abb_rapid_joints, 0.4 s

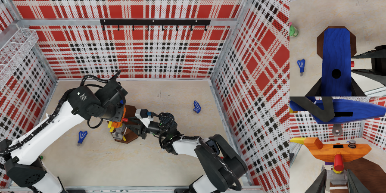R joints 32 88 32 55 -43 1, 272 2 206, 25 97 -2, 97 -26 -2, 34. L joints -51 96 111 -80 -18 -32, 272 53 292, 50 -12 -86, -25 -97 -1, 36. Camera -124 -61 876, 64 -1 -77, -1 -100 1
T_ROB_R: MoveAbsJ [32.1,88.3,31.7,55.1,-43.5,0.5], vmax, fine, tool0;
T_ROB_R: g_MoveTo 34.4;
T_ROB_L: MoveAbsJ [-51.1,96.0,111.5,-80.4,-18.0,-32.0], vmax, fine, tool0;
T_ROB_L: g_MoveTo 36.1;

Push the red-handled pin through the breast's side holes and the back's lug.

T_ROB_R: MoveAbsJ [33.7,90.0,34.0,58.1,-41.3,1.3], vmax, fine, tool0;
T_ROB_R: g_MoveTo 33.8;
T_ROB_L: MoveAbsJ [-51.1,96.0,111.5,-80.5,-18.0,-32.0], vmax, fine, tool0;
T_ROB_L: g_MoveTo 0.0;
